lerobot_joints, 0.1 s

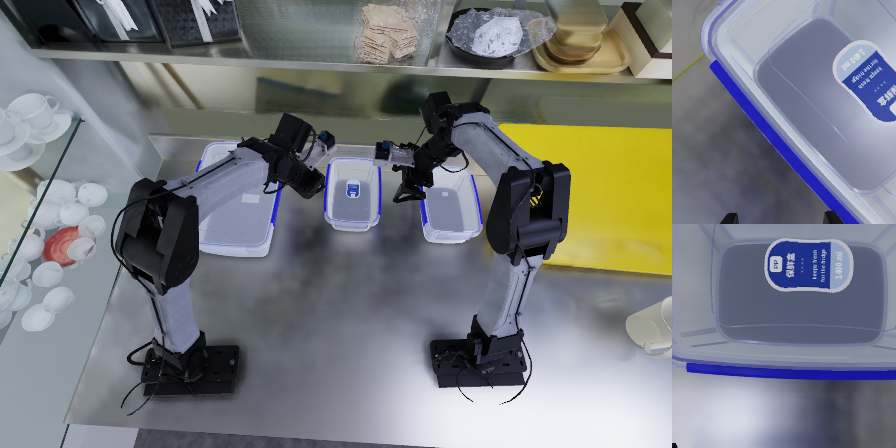R joints 11 115 97 -66 -26 -73, 390 -160 130, 3 46 -89, 100 -9 -2, 93. L joints -31 110 85 -34 9 13, 402 42 120, 36 -39 -85, -73 -69 1, 39. Camera -120 13 837, 49 -2 -87, -3 -100 1
{"right_j1.pos": 10.6, "right_j2.pos": 114.8, "right_j3.pos": 97.4, "right_j4.pos": -65.6, "right_j5.pos": -26.4, "right_j6.pos": -72.8, "right_grip.pos": 98, "left_j1.pos": -30.5, "left_j2.pos": 110.4, "left_j3.pos": 84.7, "left_j4.pos": -33.7, "left_j5.pos": 8.9, "left_j6.pos": 13.4, "left_grip.pos": 41}

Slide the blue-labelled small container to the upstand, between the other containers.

{"right_j1.pos": 10.4, "right_j2.pos": 111.9, "right_j3.pos": 101.9, "right_j4.pos": -72.9, "right_j5.pos": -26.8, "right_j6.pos": -73.0, "right_grip.pos": 100, "left_j1.pos": -30.6, "left_j2.pos": 106.6, "left_j3.pos": 88.4, "left_j4.pos": -41.5, "left_j5.pos": 8.9, "left_j6.pos": 13.3, "left_grip.pos": 85}
